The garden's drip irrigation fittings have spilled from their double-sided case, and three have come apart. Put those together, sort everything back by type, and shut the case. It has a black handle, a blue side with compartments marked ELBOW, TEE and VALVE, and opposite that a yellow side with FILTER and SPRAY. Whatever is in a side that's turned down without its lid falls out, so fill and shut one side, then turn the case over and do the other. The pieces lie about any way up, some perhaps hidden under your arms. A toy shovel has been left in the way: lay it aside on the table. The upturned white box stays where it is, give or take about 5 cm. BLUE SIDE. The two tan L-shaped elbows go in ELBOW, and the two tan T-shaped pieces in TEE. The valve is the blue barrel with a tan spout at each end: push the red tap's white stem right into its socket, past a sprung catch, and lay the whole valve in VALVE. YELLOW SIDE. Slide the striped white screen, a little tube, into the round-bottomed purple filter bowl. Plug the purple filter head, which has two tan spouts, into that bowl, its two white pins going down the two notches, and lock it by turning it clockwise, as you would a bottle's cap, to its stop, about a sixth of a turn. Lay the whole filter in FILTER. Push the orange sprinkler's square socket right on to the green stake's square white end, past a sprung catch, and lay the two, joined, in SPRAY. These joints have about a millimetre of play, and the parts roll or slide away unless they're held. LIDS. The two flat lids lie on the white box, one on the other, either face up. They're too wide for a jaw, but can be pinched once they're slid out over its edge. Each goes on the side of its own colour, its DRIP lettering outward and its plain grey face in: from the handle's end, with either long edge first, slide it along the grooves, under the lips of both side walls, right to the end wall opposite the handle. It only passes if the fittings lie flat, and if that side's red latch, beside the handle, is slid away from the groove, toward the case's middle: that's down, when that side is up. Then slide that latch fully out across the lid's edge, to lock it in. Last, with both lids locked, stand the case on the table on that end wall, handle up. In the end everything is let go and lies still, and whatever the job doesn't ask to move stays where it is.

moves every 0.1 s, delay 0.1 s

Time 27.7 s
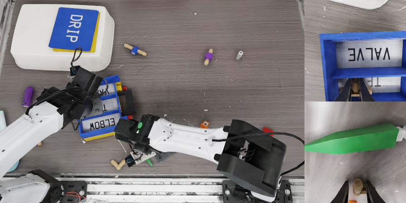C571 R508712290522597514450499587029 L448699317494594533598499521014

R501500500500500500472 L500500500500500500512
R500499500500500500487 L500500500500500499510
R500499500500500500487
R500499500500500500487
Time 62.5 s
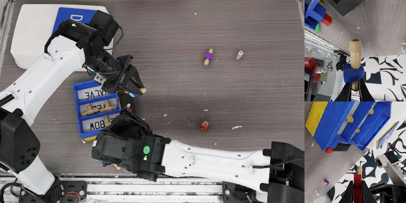C571 R480675306478559577431434531014 L490670318565571473536502593014

R501500504 L501503493494500497490
R501500504 L500503493494500497490
R501499504 L500502495495500498490
R500497504 L500501496496500499490
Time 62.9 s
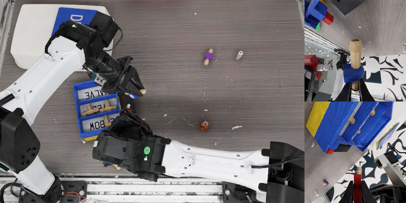C571 R480676306477559577431434530014 L491671317566569471536504593014

R501496504 L501501497
R501497502 L500502497
R502498501 L500503498
R502498500 L500503499
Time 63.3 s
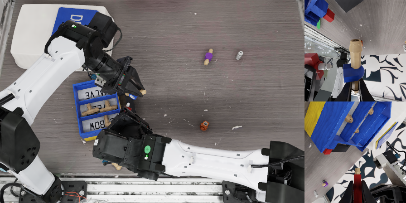C571 R480675307477558578432433529014 L491670316567567470536506593014

R501498500 L500503499
R501498500 L500503500
R501498500 L500503500
R501498500 L500503501
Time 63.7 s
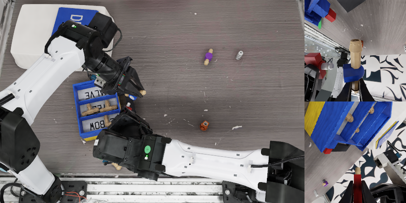C571 R480675307477558578432433529014 L491670316567567469536507593014

L500502501
hold
hold
hold
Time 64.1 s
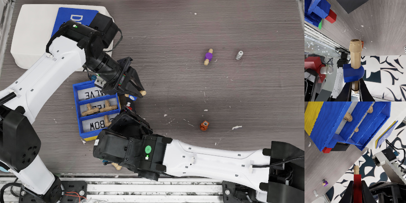C571 R480675307477558578432433529014 L491671316567567469536508593014

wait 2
R503500500495503503490
R506499499491506506490
R505497502492505506490
R500494504495502505490
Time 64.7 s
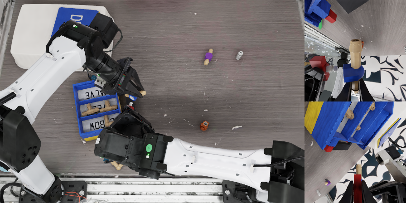C571 R482675308479559578434433533014 L491671316567567469536508593014

R496493504497500504490
R495494503498499503490
R494495502498498503490
R495495503498498503490
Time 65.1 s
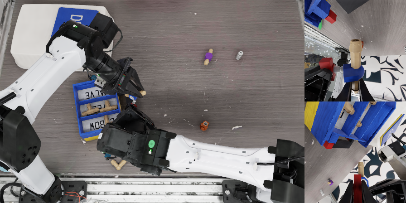C571 R483675309480561577435433536014 L491671316567568469536507593014

R495495504499499503490
R496495504499499503490
R496496504
R497496505
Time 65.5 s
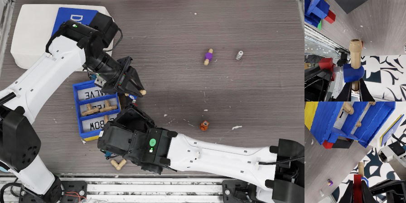C571 R483675309479561576436433536014 L491671316567568469536507593014

R497497504
R498497504
R498497503
R498498503
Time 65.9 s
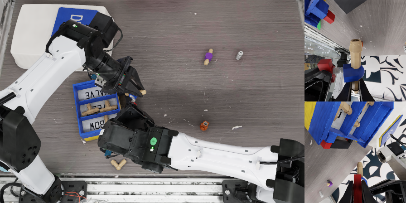C571 R483674310478561576436432536014 L491671316567568469536506593014

R499499503
R499499503
R499499502
hold
hold
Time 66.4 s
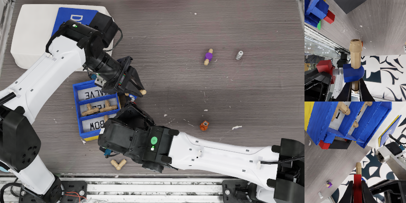C571 R483674310477561576437432536014 L491671316567568469536506593014

hold
R500500500498504499490
R500500499497507499490
R498499499497506500490
R495502499499504499490
R497509500499502497490
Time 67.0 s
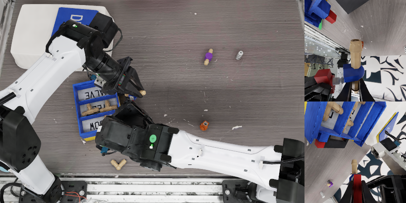C571 R482671310478561576440430539014 L490671316566568469536507593014

R498510501499501496490
R499510502499501496490
R500510503499501496490
R500510503499501496490
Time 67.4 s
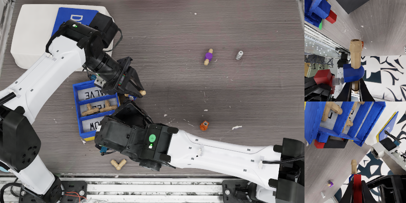C571 R482671311478562576441430540014 L490671316567568469536507593014

R501510503499501496490
R500510502499501496490
R500510502500501496490
R500510502500501496490
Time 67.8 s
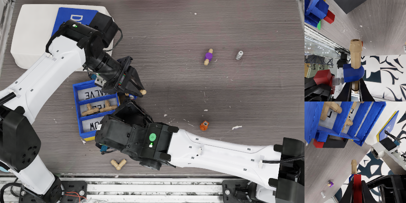C571 R482671311478562576441430540014 L491671316567568469536506593014

R500510502499501496490
R500509502500501496490
R501507501500501497490
R502504501
R501499498
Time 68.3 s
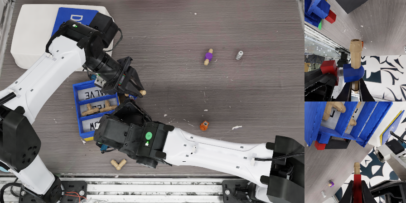C571 R482674312481563576439432541014 L490671316567568469536507593014

R500499497
R500499497
R500499498
R500499498
R500499498
R500499498
hold
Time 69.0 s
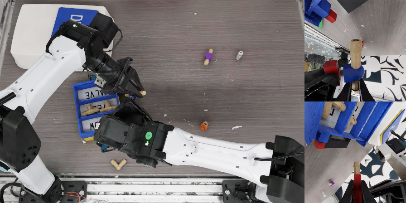C571 R482674312481562576439432541014 L491671316567567468536508593014

R502500500498502501490 L500501500
R504500502497505502490 L500501499500500500490
R506499506499505501490 L498501495497499501490
R508499509501505499490 L496501492495499503490
R511501512502505497490 L493502488493499505490
